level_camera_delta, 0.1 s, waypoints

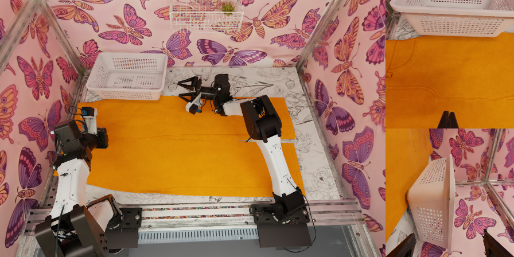R -40 765 638, -99 1 17, 0 -100 5, 78. L -334 736 411, 7 61 79, 100 -6 -4, 0. Camera 871, 1 87 50, 100 -1 0

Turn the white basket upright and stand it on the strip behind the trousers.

done
